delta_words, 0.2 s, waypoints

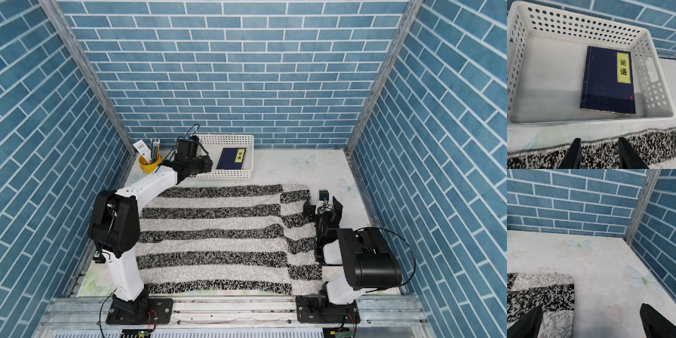R 270 763 489, 15 17 97, 98 -14 -12, 92. L -196 719 641, 24 66 71, 96 -29 -6, 36. Camera 871, 0 76 65, 100 0 0

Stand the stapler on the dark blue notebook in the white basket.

R right 0 L left 30 down 3 near 23 ccw 2 tipleft 2 open 1
